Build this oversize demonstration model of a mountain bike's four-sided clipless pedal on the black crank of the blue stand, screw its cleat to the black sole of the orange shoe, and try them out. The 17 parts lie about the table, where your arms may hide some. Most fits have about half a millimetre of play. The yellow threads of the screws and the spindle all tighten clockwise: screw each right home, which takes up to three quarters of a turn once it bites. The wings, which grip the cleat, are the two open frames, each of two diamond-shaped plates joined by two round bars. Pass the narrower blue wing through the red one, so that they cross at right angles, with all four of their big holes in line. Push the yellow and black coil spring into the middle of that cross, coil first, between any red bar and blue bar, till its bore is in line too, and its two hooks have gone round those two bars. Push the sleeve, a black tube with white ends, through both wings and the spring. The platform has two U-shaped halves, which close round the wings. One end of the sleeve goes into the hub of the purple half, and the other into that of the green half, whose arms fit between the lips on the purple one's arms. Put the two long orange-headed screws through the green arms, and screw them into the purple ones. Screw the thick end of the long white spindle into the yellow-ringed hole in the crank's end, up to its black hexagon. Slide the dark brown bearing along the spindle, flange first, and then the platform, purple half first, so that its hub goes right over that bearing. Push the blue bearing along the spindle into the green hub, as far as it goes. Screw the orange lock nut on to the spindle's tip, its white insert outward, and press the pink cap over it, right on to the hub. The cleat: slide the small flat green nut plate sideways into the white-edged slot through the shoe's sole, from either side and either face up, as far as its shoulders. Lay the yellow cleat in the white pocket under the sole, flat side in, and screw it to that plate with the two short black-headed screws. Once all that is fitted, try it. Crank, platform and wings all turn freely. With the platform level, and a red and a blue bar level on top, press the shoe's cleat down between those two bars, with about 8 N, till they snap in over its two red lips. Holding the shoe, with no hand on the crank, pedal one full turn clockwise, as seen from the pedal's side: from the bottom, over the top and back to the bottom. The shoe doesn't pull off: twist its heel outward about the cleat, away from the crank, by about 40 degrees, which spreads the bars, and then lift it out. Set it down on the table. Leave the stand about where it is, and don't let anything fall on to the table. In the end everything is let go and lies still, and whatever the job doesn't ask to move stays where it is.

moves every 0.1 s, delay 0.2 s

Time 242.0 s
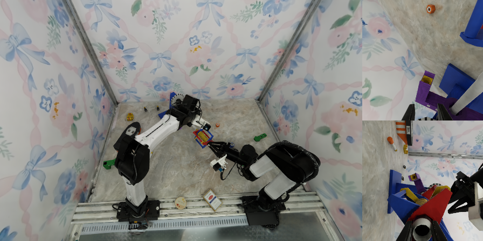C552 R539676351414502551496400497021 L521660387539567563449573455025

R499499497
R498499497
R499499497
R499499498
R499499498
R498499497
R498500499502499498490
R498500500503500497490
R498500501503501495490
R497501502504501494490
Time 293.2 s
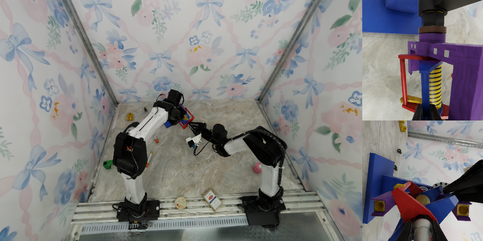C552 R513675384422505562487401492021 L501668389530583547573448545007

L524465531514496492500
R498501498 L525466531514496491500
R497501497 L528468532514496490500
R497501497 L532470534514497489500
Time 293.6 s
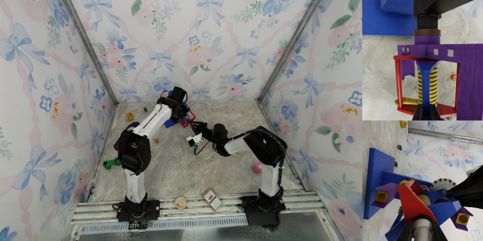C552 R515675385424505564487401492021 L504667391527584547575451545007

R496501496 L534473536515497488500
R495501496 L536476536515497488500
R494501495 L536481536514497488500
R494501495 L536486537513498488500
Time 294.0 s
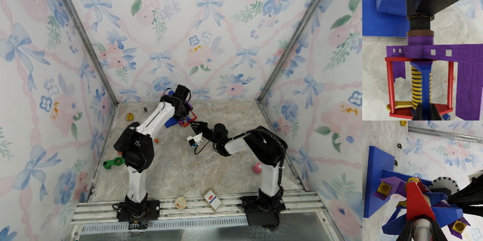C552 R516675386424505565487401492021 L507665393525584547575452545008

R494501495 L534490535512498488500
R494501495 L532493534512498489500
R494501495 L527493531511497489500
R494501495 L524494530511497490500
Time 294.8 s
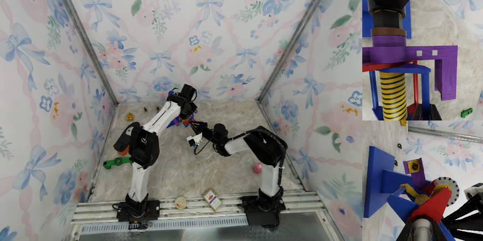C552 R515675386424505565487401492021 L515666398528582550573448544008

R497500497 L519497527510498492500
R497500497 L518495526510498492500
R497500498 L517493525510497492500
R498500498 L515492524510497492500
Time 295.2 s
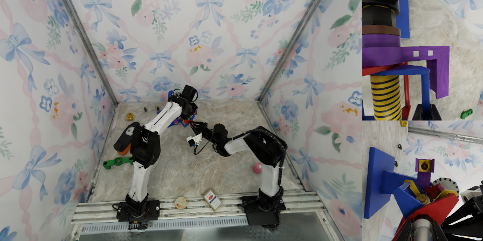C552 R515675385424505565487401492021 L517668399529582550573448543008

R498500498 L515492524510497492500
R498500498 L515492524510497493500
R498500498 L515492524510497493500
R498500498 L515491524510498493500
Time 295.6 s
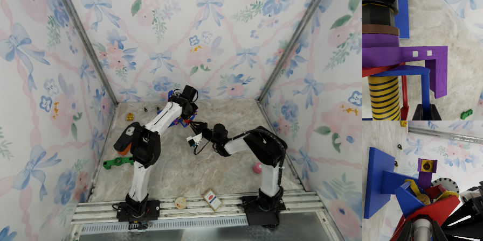C552 R515675385424505565487401492021 L517669399529582550573448544007

R498500498 L513489523510498492500
R498500498 L512487522509498492500
R498500498 L512487521510499493500
R498500498 L513486520510499493500
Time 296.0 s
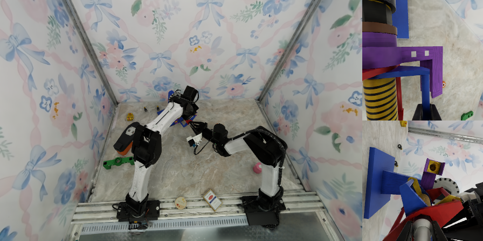C552 R515675385424505565487401492021 L518670400528582550573448544007

R498500498 L513486520510499493500
R498500498 L512486520510499493500
R498500498 L511486521510499493500
R498500498 L511486521510499493500
R498500498 L512486520510499493500
R498500498 L512486520510499493500
R498500498 L500500500500500500500
R498500498
R498500498
R498500499
L501499501
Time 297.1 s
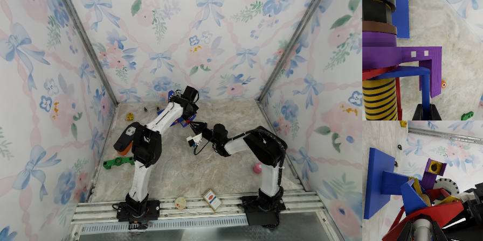C552 R515675385424505564487401492021 L518670400528582550573448544007

L502499501
L499496500502500497500
L496493500502500495500
L495491498503500494500
L494488496504501493500
L493486495504501492500
L492485495504501491500
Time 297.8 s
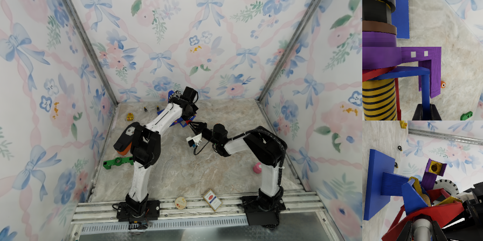C552 R514675385423505564487401492021 L517670399529581551572446544007

R503500501 L491484494504501492500
R503500501 L490484494504501492500
R503500502 L490484494503501494500
R504500502 L491485494502501496500
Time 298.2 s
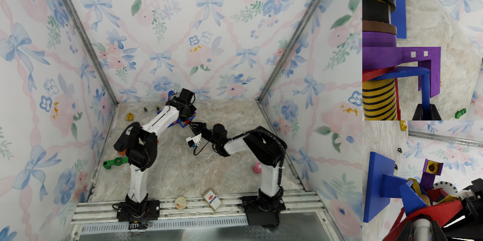C552 R514675384422505563487401492021 L516670399534577554568440542007

R504500502 L492486495501501497500
R504500502 L492486495
R504500502 L492486495
R504500502 L492486495
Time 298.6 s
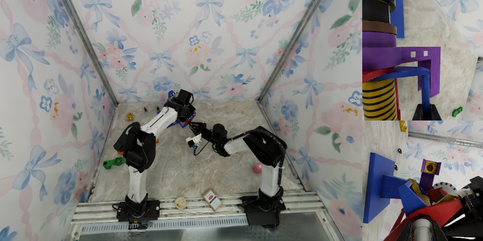C552 R513675384422505562487401492021 L516669398537575555567438541007

R504501502 L492487495
R504501503 L493488496
R505501504 L495489497
R505501504 L496490498
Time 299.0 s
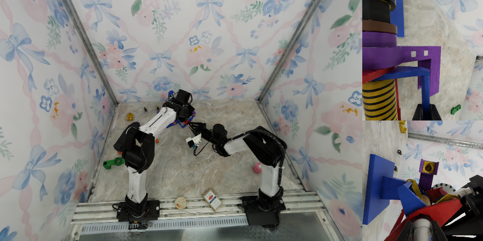C552 R513675384421505562487401492021 L515669398539575554565436541007

R505501504 L497491499
R505501504 L498493500
R505501504 L499494501
R504501504 L500495502
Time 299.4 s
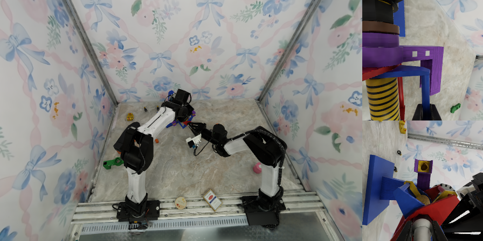C552 R513675383421505561487401491021 L514667397538575554566437541007

R503501503 L501496502
R503501503 L501496502
R503501503 L501496503
R502501503 L502497503
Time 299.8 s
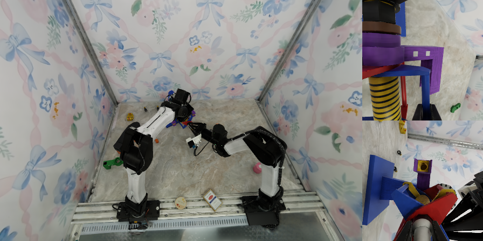C552 R513675383421505561487401491021 L513667396538575554566437541007

R502501502 L502497503
R502501502 L501497503
R502501502 L501497503
R502501502 L501497503
R501501502 L502497502
R501501502 L502497502
R501501502 L501497502
R501501502 L501497502
R501501502 L501497502
R501501502 L501497502
R501501502 L501497502502499500521
L501497502502499500521
L501502500500500500513
R499499499 L502519494495502502500
R499499499 L501536490489502504500
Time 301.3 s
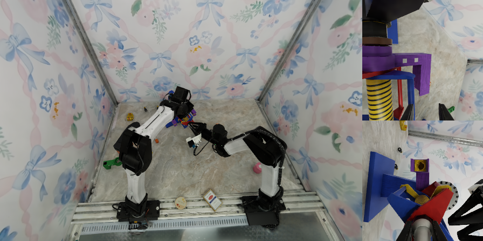C552 R514675384423505563487401492021 L513659399539569562563432537027

R498500499 L500540490488502505500
R498500499 L500539490489502505500
R499500499 L500534491490502504500
L501522493493502502500
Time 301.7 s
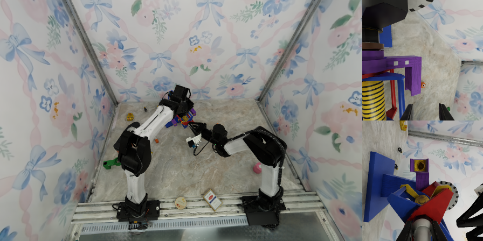C552 R514675384423505563487401492021 L513658399539568562563431536027

R498499499 L502507496
L502497499
L501496500
L500496501
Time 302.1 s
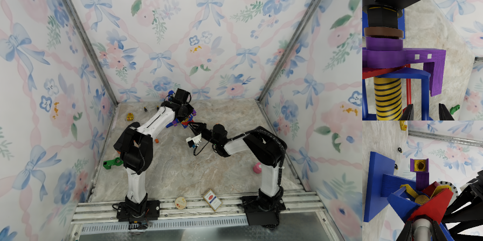C552 R514675384423505563487401492021 L513666397538574555565436541027

L500496501
L500496501
L500496501
L500496501
L500496501
L500496501
L501496501
L501499502
L502501503
L502503504
L503505505
L503506504
L503506503
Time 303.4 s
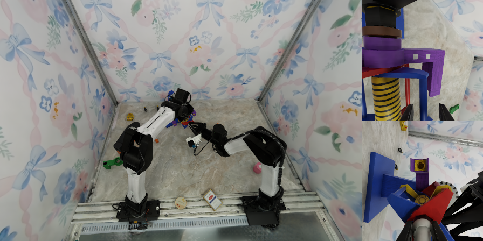C552 R514675384422505563487401492021 L513666397538574556565436541027

L502507503
L501508503
L501508503
L501508502
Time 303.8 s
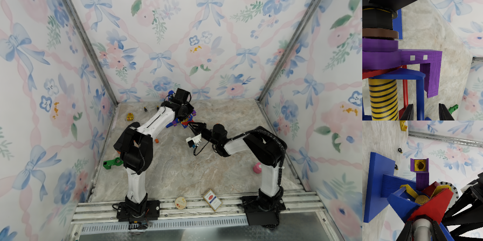C552 R514675384422505563487401492021 L514666398539573556565435540027

L501508502
L500507501
L500505500
L500503500
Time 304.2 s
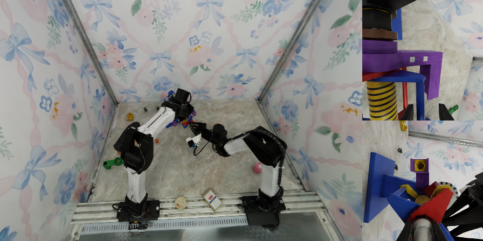C552 R513675384422505563487401492021 L514667398539573556565435540027

L499501500
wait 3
L499501499
L498502499
L498502499500500500495
L499499499500500499495
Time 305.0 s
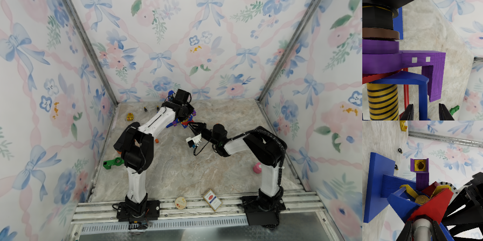C552 R513675384422505563487401492021 L514668398539574556565435540027

L500496500501500499495
L500495501501500499495
L500495501501500499495
L500496500501500499495
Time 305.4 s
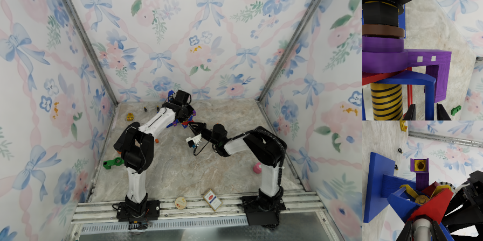C552 R513675384422505563487401492021 L514669398538574555565436541021

L500496500501500499495
L499496500500500499495
L499496500500500500495
L499496500500500500495
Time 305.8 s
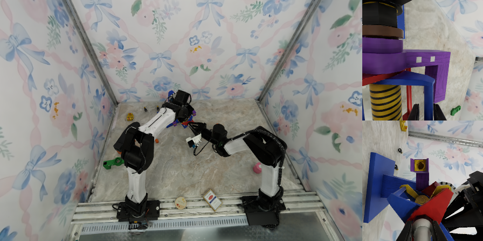C552 R513675384422505563487401492021 L514669398538574555565436541014

L499496500500500500495
L498497499500500500495
L498498499500500500495
L498498499500500500495
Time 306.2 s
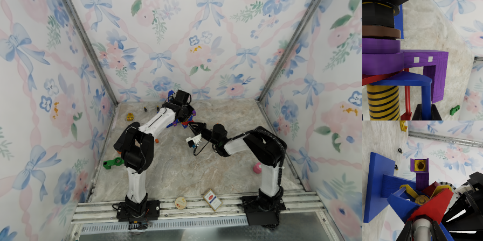C552 R513675384422505563487401492021 L514669398539573556565435540008

L498498499500500500495
L498498499500500500508
L499498499
L498498499
L498498499
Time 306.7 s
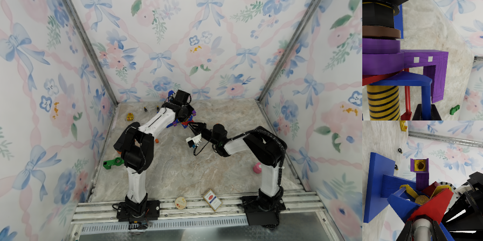C552 R513675384422505563487401492021 L514669398539573556565435540007

L499498499
L499498499
L499498499
L499498499
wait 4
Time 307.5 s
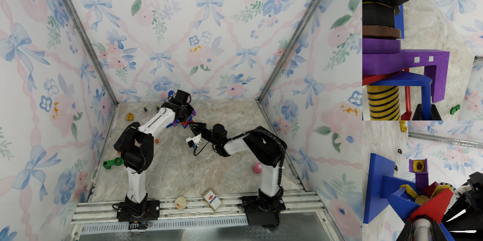C552 R513675384422505562487401492021 L514669398539574555565435540008

R501500500500500500521
R501500500500500500521
R501500500500500500519
R501493500503500502500
R501493500503500502500
R501493500503500502500
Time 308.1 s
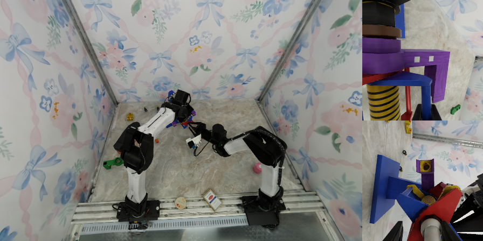C552 R513677384422509562485401495042 L514669398539574555565436540008

R501493500503500502500
R506493497503500502500
R511493493503500502500
R518493490503499501500 L501499502
R523493488502498500500 L501499502
R532493485501493498500 L500500502
R536491482502488498500 L500500502
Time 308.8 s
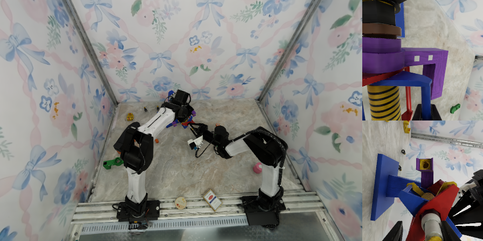C552 R517678381422507562486401494042 L514668397539574555565436540008

R528488484503487499500 L500501502
R522473485508481501500 L500501502
R519465485511476503500 L500501502
R510464500512475503500 L500501502
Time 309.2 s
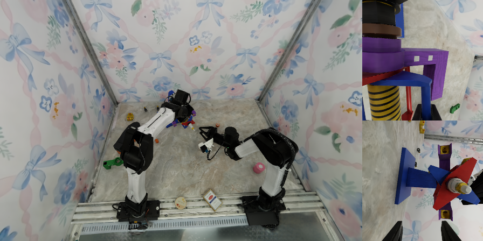C552 R531684379420516558482402502042 L514668397540574555565435540008

R501466517511477503500
R488468524511479503500
R486474530510480502500
R489482528507483501500
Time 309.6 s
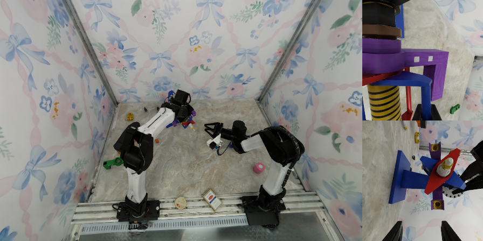C552 R536679383411512544485401497042 L514668398539574555565435540008

R493484529507486501500
R494483520507489501500
R493484515507490501500
R494483513507491501500
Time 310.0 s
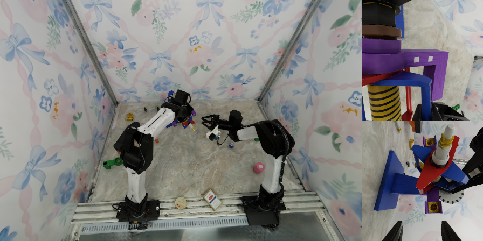C552 R533678394406510532487401494042 L514668398539573555565435540008

R495483515508492501500
R496483513508493501500
R496483511508494502500
R496483510508494502500
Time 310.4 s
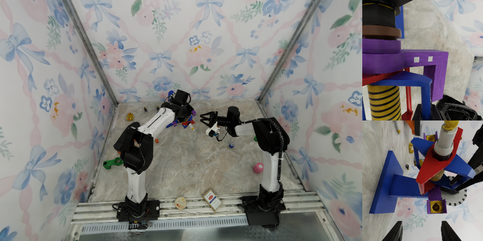C552 R531678399404510526488401494042 L514668398539573556565435540008

R497482510508495502500
R497481510508495501500
R498480509508495501500
R498481507508496501500
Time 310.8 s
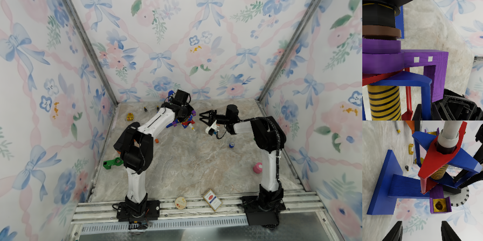C552 R531679401403509523489401493042 L514668398539573556565435540008

R498483504508497501500
R499483502508497501500
R498482502508497501500
R499482502509497501500
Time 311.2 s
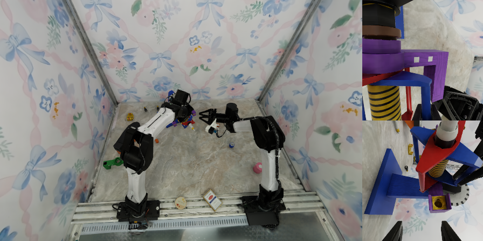C552 R530678403403510522489401494042 L514668398539573556565435540008

R499482503509497502500
R499483502508498502500
R499488501506499501500
R500493501504500501500
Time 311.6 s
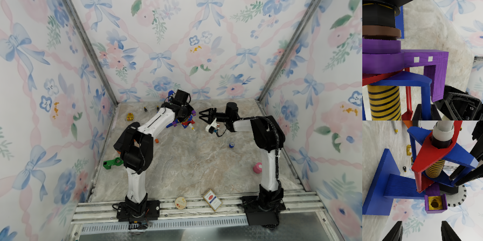C552 R530677403402508520490401491042 L514668398539573556565435540008

R500495501
R500495501
R500497501
hold
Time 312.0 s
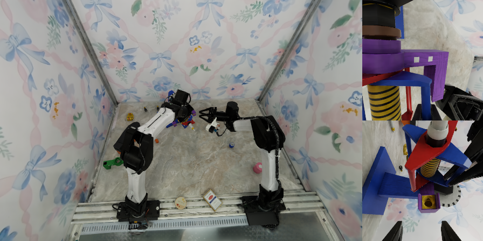C552 R530675403402507520491401487042 L514668398539573556565435540008

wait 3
R493498501501500499500
R486497501502500499500
R487497501
R485501501
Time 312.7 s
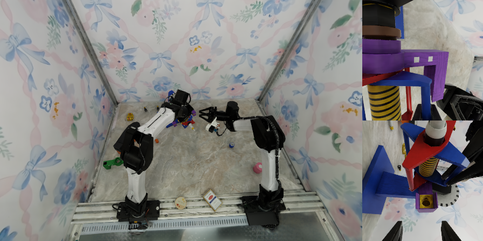C552 R530674404402506520491402485042 L514668398539573556565435540008

R484504501500501498500
R486505502
R487507502
R488510503
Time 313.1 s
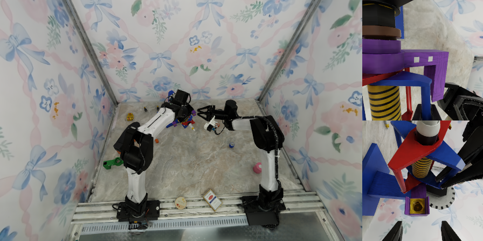C552 R526671404402505520491402482042 L514668398539573556565435540008

R488511503
R488512503498501498500
R487512502497500498500
R488511501
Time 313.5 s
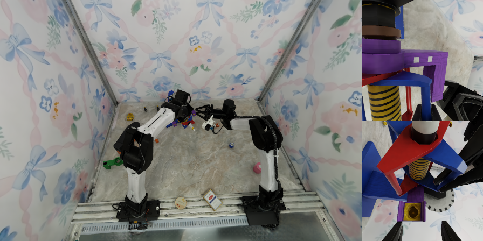C552 R524670405402505521491402481042 L514668398539573556565435540008

R489511499
R491511497
R491511497
R491511497
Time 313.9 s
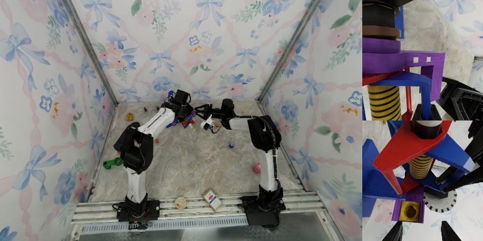C552 R523671406402505521491402481042 L514668398539573556565435540008

R492511497
R492509497
R493505496
R495501496
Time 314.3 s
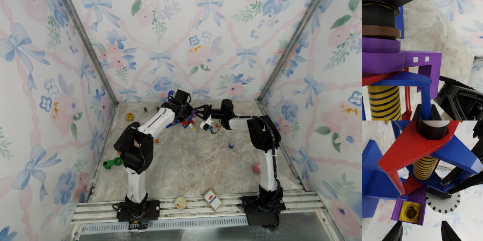C552 R522673407403507522489402483042 L514668398539573556565435540008

R496498497
R497497497
R497497497
R497497497
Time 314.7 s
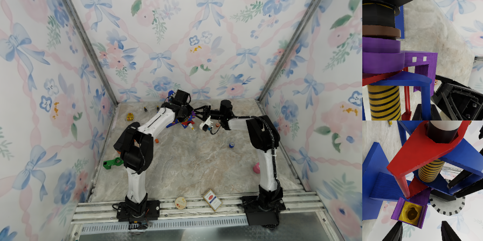C552 R521674406403508522488402484042 L514668398539574556565435540008

R497497497
R498497498
R498497498
R498497498
R498497498
R499497498
R499497499
R499497499
R499497499
R499497499
R500498499
R500498499
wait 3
